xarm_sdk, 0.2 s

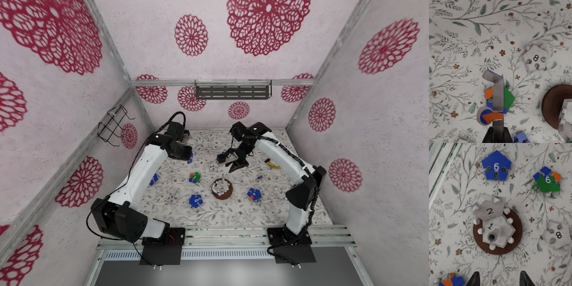R 257 -14 228, -22 45 -87, 91 41 -1, 34. L 331 202 228, 38 -18 -91, -22 -97 10, 8. Camera -56 59 799, 64 0 -77, 0 -100 0
right.set_servo_cartesian([257.3, -13.7, 227.8, -179.0, -29.9, 113.6])
right.set_gripper_position(312)
left.set_servo_cartesian([331.5, 202.1, 228.2, 173.7, -23.9, -10.4])
left.set_gripper_position(77)

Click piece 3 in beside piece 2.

right.set_servo_cartesian([254.6, -9.2, 230.0, -179.2, -32.8, 115.2])
right.set_gripper_position(314)
left.set_servo_cartesian([331.3, 202.2, 228.5, 173.7, -23.9, -10.4])
left.set_gripper_position(0)
